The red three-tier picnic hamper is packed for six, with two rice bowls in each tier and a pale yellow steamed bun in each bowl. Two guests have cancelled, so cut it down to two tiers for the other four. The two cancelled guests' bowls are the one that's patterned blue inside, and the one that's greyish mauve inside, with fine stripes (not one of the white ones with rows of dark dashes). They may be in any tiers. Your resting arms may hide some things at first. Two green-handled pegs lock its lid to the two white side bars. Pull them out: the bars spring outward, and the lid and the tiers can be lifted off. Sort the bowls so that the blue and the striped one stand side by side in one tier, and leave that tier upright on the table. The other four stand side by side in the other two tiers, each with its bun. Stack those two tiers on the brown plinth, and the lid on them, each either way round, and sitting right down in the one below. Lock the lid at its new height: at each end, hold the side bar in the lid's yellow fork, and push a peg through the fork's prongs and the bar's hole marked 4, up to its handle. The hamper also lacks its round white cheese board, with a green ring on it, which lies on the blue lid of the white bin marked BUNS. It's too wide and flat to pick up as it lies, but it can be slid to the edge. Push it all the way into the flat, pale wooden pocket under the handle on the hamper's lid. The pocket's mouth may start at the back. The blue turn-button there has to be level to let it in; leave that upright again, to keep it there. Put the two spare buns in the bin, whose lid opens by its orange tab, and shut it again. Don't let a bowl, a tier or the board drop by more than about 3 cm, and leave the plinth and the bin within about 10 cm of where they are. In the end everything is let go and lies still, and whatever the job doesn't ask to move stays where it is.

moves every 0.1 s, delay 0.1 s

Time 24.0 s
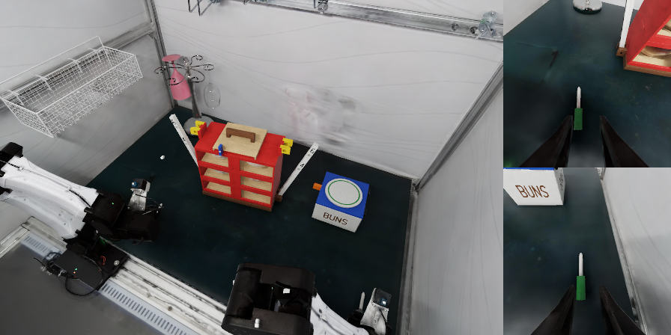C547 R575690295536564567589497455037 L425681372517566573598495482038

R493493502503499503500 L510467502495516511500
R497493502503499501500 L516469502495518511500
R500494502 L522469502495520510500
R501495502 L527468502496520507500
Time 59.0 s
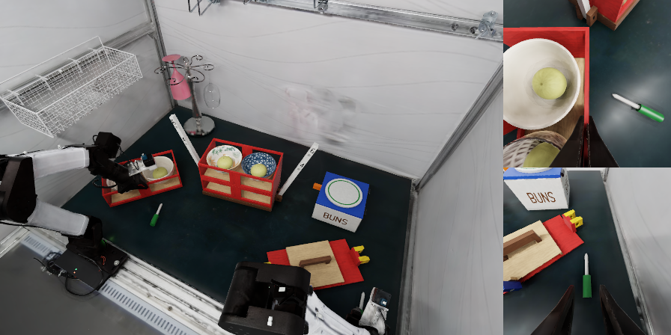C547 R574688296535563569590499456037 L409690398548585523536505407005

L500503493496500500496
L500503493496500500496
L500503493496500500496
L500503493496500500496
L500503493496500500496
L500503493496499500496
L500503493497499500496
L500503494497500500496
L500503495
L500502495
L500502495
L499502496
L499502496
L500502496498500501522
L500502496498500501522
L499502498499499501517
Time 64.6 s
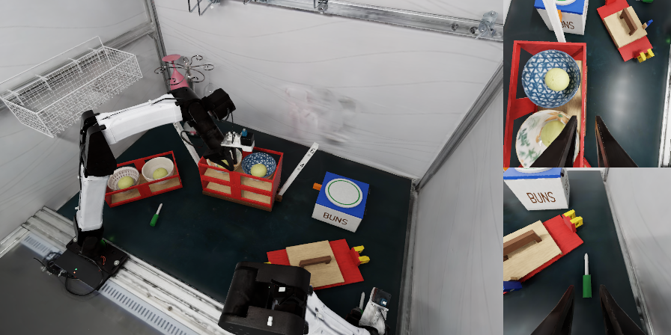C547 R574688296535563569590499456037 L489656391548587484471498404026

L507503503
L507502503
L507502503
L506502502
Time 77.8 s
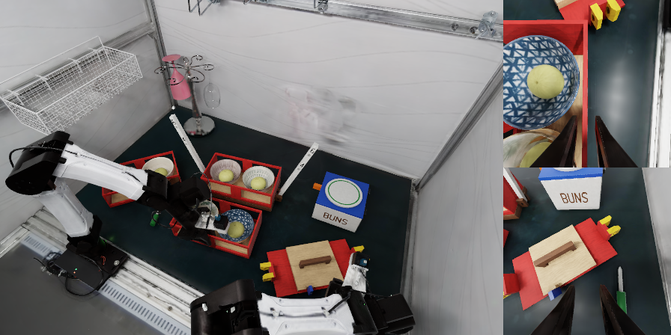C547 R561683311515575565593510466038 L472691347549586484469500405026

R472490521490503512500
R484491513492505508500
R484492511492507508494 L500491501
R480492512491508509494 L499483502
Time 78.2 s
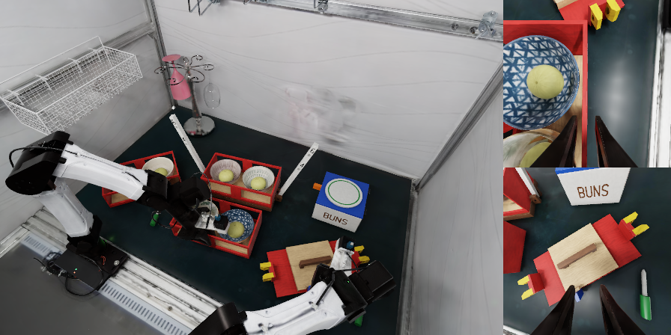C547 R552682318505581559593518467036 L471691347549586484469500405026

R472489519491505509500 L500475503
R471487520492506508495 L504464503
R472488518491508508495 L506459503501500496500
R472489518491509508500 L504459503500500496500
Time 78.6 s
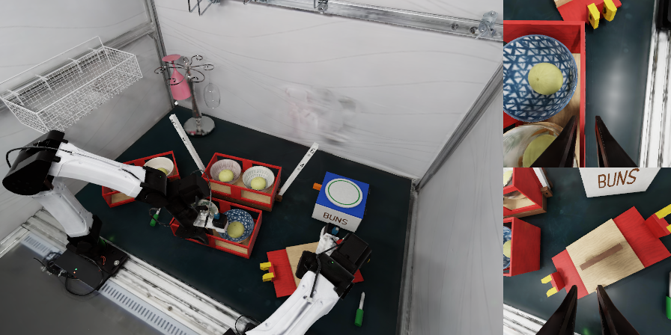C547 R539679325494586551592524471029 L471686347547586483469499405026

R484491513493509506500 L502470502
R484492513494510505495 L500473509500497498500
R480492515493509505495 L500473515501494499500
R470489520493507505500 L501468521501491498500
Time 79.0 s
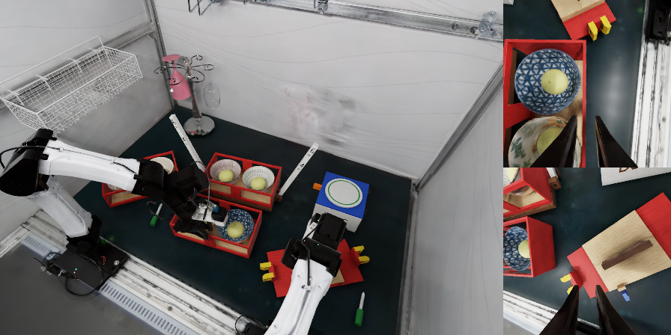C547 R530678329488589543590529466024 L470680348547587483470498405026

R481490517495508503500 L503470518501493497500
R482491516495510503500 L500472523502490497500
R479492517495510503500 L497474529502487498500
R470491522494509503500 L496472535502484498500
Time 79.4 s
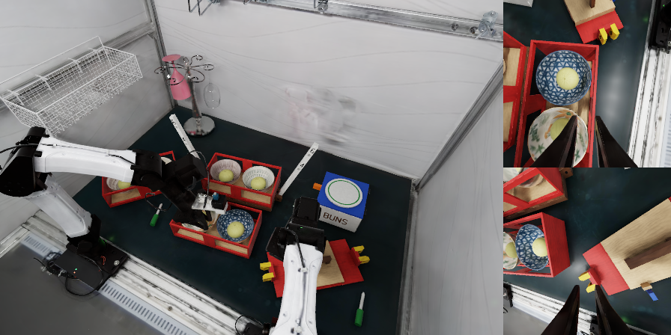C547 R520676334483592536587531463024 L470675353548587486478497403026

R479491518496508502500 L499474530503487498500
R480491519497510501493 L497474530503487498500
R477492520497511500493 L494474531503486498500
R468492523496510500500 L491472536504484498500
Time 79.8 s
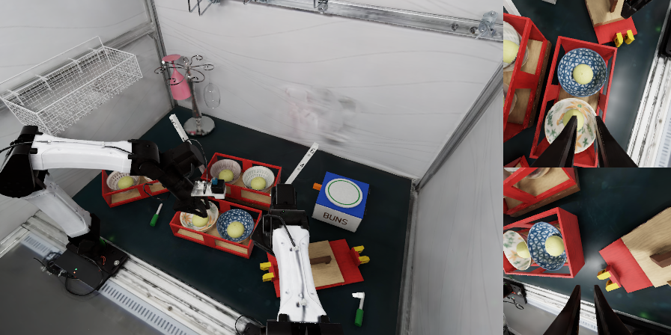C547 R509675338480593530585532458018 L468671361549587492491496401026

R478493519498510500500 L494474529504487498500
R480493520499512499500 L493473528504487498500
R476494521499513499500 L490473530504486498500
R467493525499512499500 L487471535504483498500
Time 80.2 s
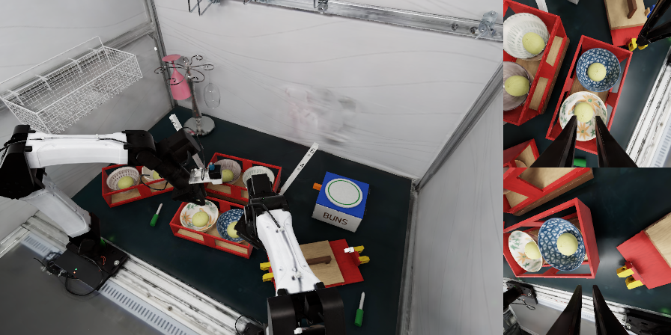C547 R497675343480595525582530451018 L465666370549587499505496400026

R477495521500511499500 L490474529504486498500
R478496521501513498500 L489473527504486498500
R475498523501514498500 L486473528504486499500
R466499526501514498500 L482471533504484499500
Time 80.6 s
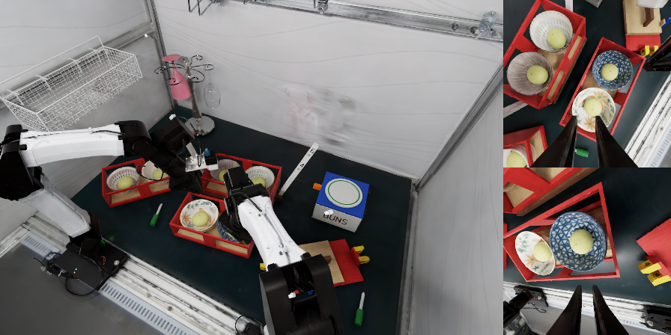C547 R489675346482596522578528444018 L462662376548588505516496401026

R475498522501512498500 L486473527505487498500
R480501521502512498500 L486475522505488498500
R483502520502512497500 L486478519504489499500
R482504520502511497500 L486478520504489499500
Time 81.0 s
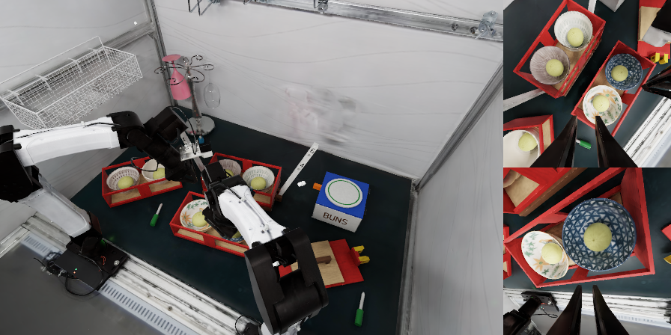C547 R480677350484597520573525437018 L458658382547588510527497404026

R482504518502510497500 L488478520504490498500
R487502517502509497500 L490479517505491498500
R491500516503508497500 L492481514505493498500
R494501514503506497500 L493481512505494498500
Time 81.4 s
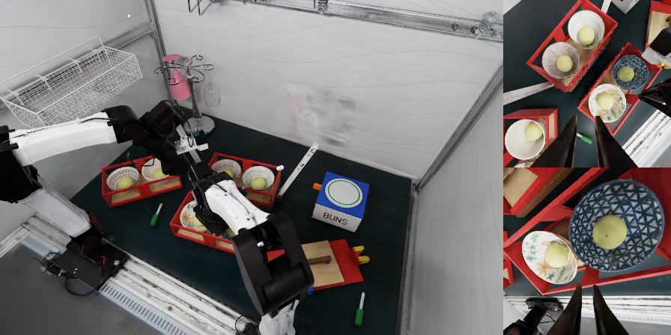C547 R474679353486597518569523432018 L456656386546588513534497406026

R496502512503506497500 L494482512505494498500
R496502512503505496500 L494481512505494498500
R495502512503505496500 L494481512505494497500
R494502512503504497500 L494481512505494497500
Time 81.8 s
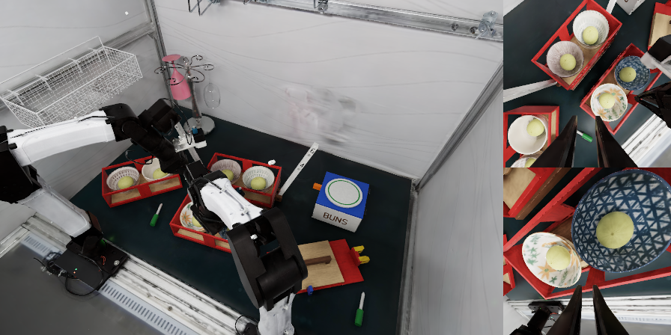C547 R471681354488598518567521429018 L454655387545588515537497407026

R496502511502504497500 L494482512505495498500
R499500510503503497500 L496483510505496498500
R500499509503502497500 L497484509505497498500
R501498508503502497500 L498486508505497498500
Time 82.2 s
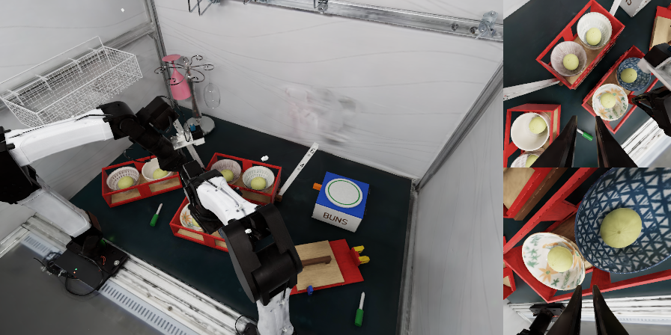C547 R470682355488598517566521428018 L454654388545588516539496408026

R501498508504502497500 L498486508505497498500
R501498508503502497500 L498486509505497498500
R502498507503501497500 L498487507505498498500
R502498507503501497500 L499491505503498498500
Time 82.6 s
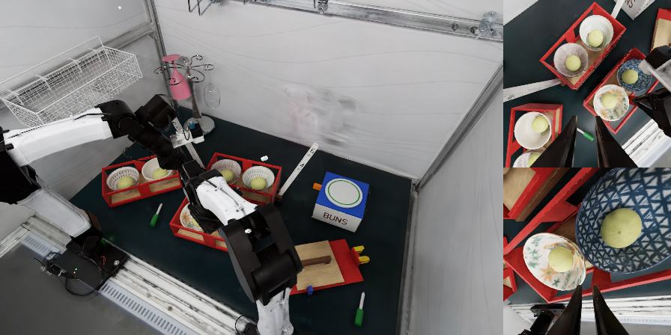C547 R470681356489598519565521427018 L453651389546587519540499409026

R502499504502501498500 L499496502
R501500502
hold
hold
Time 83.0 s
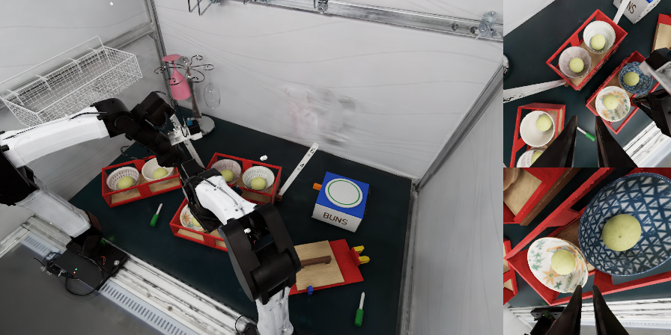C547 R471681357491598520565521427018 L453650390546586521541500409026

hold
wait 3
R499507503
R498514505
R499514505
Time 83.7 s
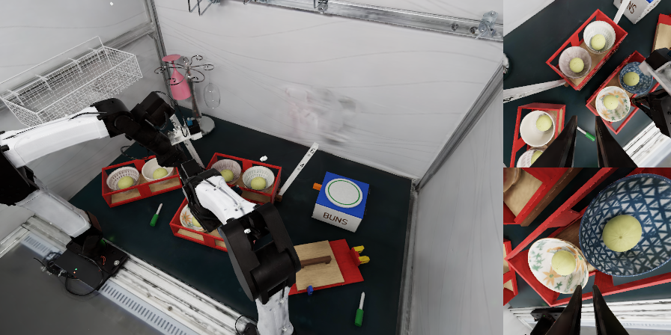C547 R470682358491597520565521427018 L453650390546586521541500409026

R500516503500501500500
R501515502
R502516500
R502517500
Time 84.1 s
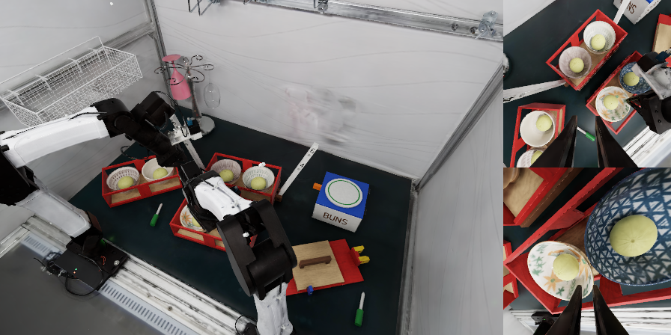C547 R469685360490597522565523427018 L453650390546586521541500409026

R503514498
R504513499
R504513499
R504515499
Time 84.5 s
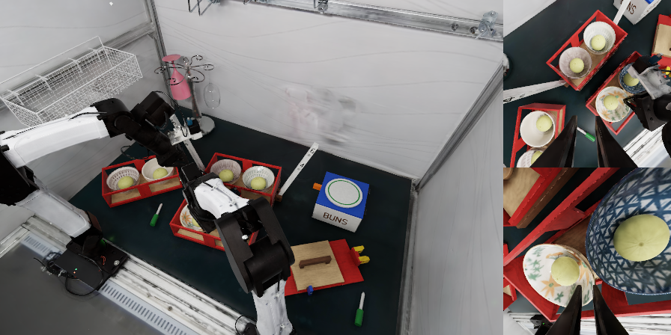C547 R469687360490597522564523427018 L453650390546586521541500409026

R505514498
R504514498
R504513498
R504513498
R504513498
R504513498
R504513498
R504513498
R504513498
R505508496
R505502495
R506497494
R506492493
R507487492
R507483491
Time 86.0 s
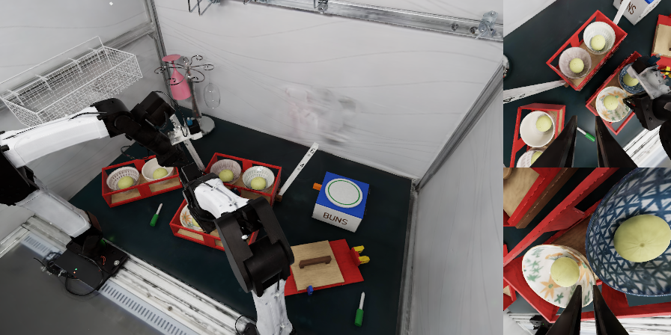C547 R469687360491597521565522427018 L453650390547586521541500409026

R506483493
R504484495
R504487496
R503489497
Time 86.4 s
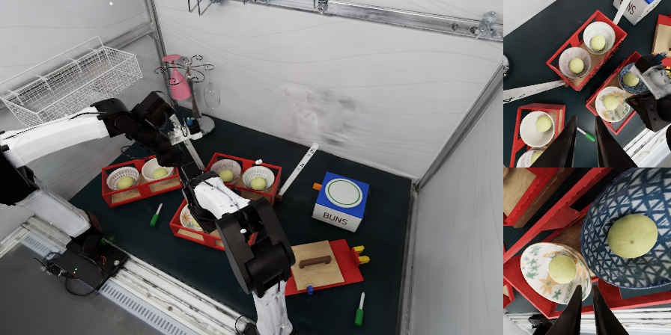C547 R470686359492598519565520426018 L453650390547586521541500409026

R503489498
R503489498
R503490498
R502493499
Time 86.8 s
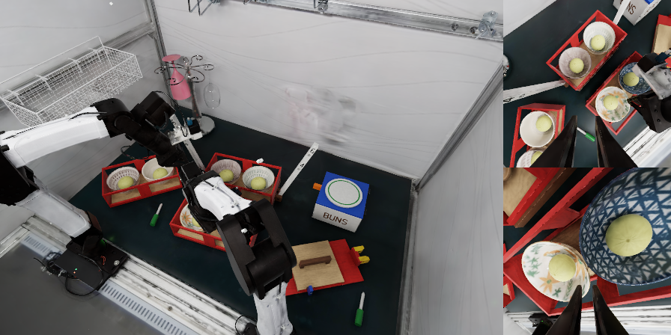C547 R470684358491598520565521427018 L453650390547586521541500409026

R501498500
hold
R501502500
hold
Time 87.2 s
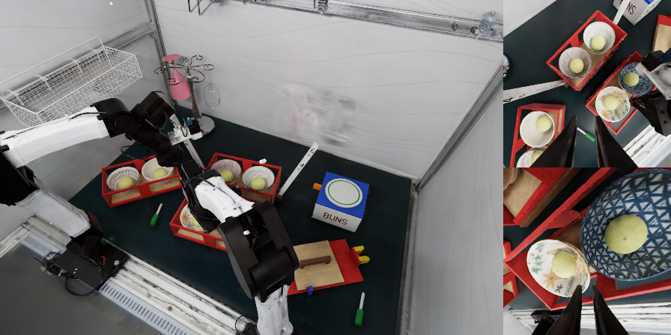C547 R470683358491597521565522427018 L453650390547586521541500409026

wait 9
R500505501
R500509502500501500500
R500513503
R500517503
R501517502
R502518502
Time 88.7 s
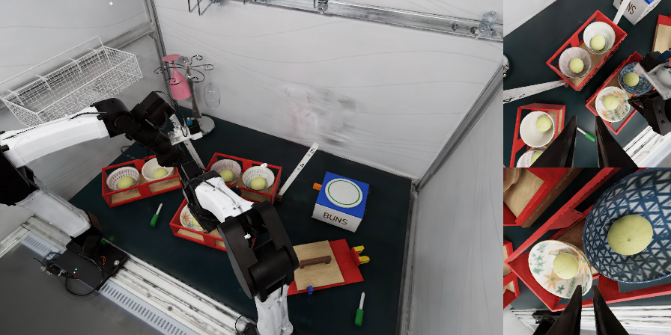C547 R470684359490597522564523427018 L453650390547586521541500409026

R502517502
R502517501
R502518501
R502518501
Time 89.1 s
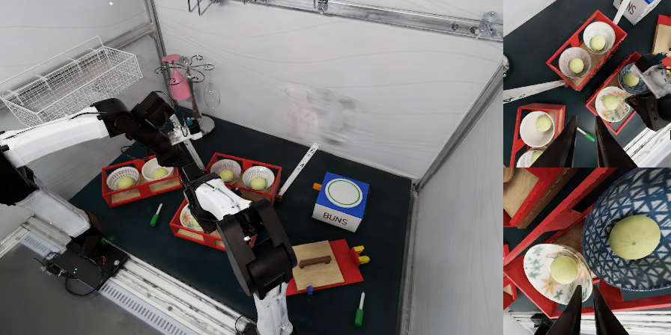C547 R470687359490597522564523427018 L453650390547586521541500409026

R502517501
R502514501
R502512500
R502510499
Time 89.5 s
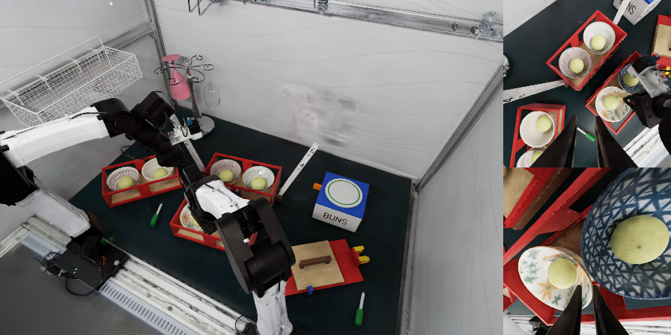C547 R470688360490597522564523427018 L453650390547586521541500409026

R502510499
R502510499
R502510499
R502509499
R502505499
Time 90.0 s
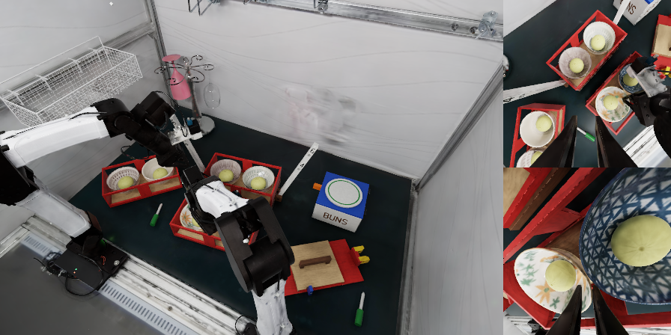C547 R470691360491597521564522426018 L453650390546586521541500409026

R501502500
hold
hold
hold
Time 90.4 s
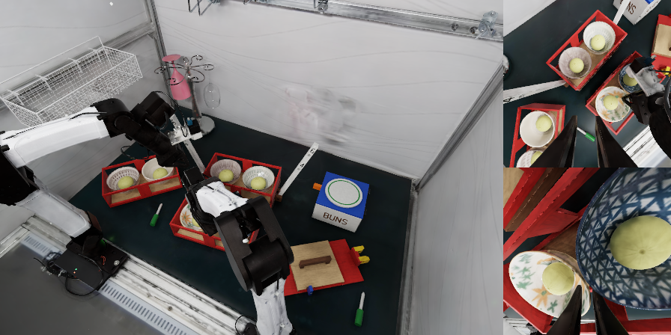C547 R470691360491597521564522426018 L453650390546586521541500409026

R500500499499501500482
R500500499499501500482
R500500500499500500495
hold
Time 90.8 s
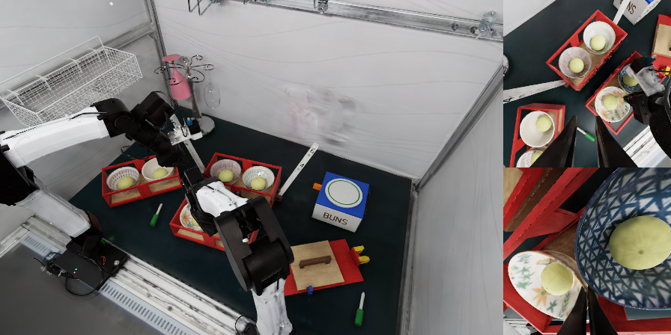C547 R470691360491597521564522426005 L453650390546586521541500409026

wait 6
R500489499
R499478499
R500468499
R500460498
R499451499
R497441502503500502497
